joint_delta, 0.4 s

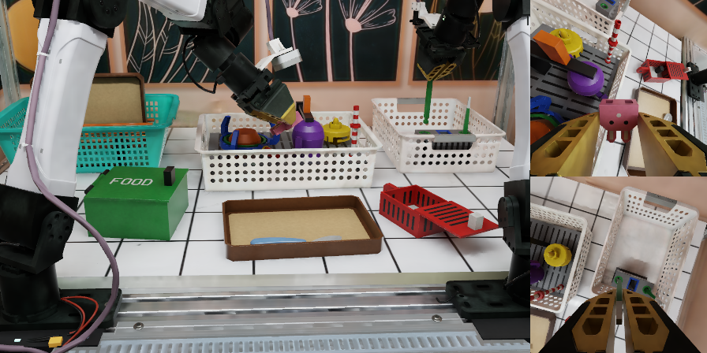R joints -3 115 112 -61 -9 -20, 485 -315 189, 44 13 -89, 30 -95 1, 6. L joints -30 115 95 -42 38 26, 363 -20 139, 0 -71 -71, -91 -29 29, 42. Camera -572 51 403, 93 -4 -37, -4 -100 0

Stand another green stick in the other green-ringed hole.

R500531497501501500494 L500500501501500500489
